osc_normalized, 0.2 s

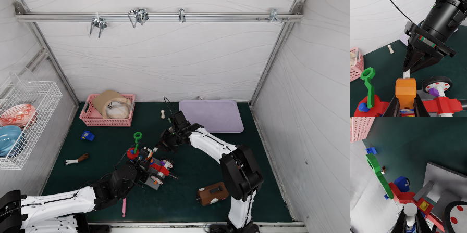R 332 14 144, 9 71 -70, -36 -63 -69, 14. L 255 52 183, 86 -40 -31, -48 -86 -20, 18. Camera -125 -61 900, 65 -1 -76, -1 -100 0

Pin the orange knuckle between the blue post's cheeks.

[-0.002, 0.002, 0.002, 0.002, 0.008, 0.001, 1.00, -0.008, 0.003, -0.065, 0.055, 0.030, -0.026, 1.00]
